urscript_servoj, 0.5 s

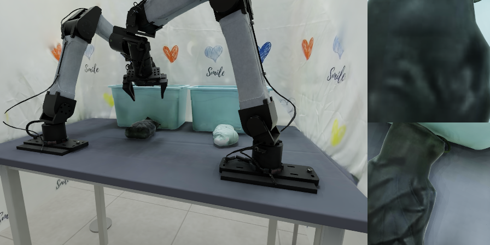R joints 76 107 92 -59 27 49, 173 71 151, 50 13 -86, 37 -92 7, 94. L joints -13 111 87 -57 17 70, 382 171 90, 10 -32 -94, -99 -11 -6, 63. Camera -478 -276 214, 93 31 -21, 32 -95 0
servoj([1.3282, 1.8651, 1.6060, -1.0318, 0.4704, 0.8538]) # right
rq_move(1) # right
servoj([-0.2272, 1.9372, 1.5262, -0.9871, 0.2991, 1.2182]) # left
rq_move(86) # left

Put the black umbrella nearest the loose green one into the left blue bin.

servoj([1.4021, 1.9925, 1.7334, -1.1104, 0.5707, 1.1484]) # right
rq_move(0) # right
servoj([-0.2194, 1.9669, 1.4116, -0.8082, 0.3887, 1.2258]) # left
rq_move(191) # left
